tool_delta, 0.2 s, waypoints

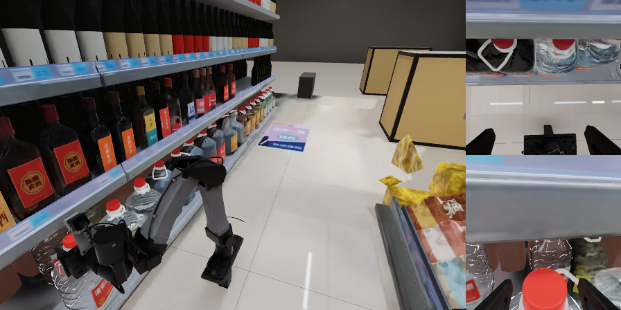R -412 466 463, -87 0 49, 49 -3 87, 68. L -447 392 80, -47 87 19, 36 0 93, 92. Camera 718, 0 43 90, 100 0 0

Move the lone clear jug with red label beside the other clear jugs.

R500498501501500501499
